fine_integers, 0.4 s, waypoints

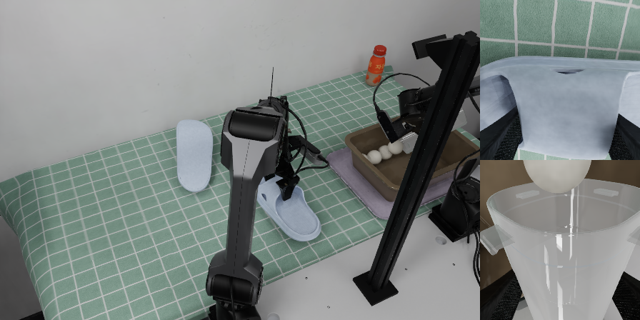R 207 -361 118, 24 -66 -71, 92 -7 38, 75. L 241 61 61, -11 -5 -99, -99 -7 12, 66. Camera -393 477 872, 65 -32 -69, -44 -90 0
20682,-36109,11799,18625,14916,-3190,7527,24077,6149,6108,22196,-20626,-774,6597

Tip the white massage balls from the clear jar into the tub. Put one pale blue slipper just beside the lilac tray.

20081,-37138,12880,18301,15042,-3637,3441,23627,6210,3740,21927,-20964,-1136,9980
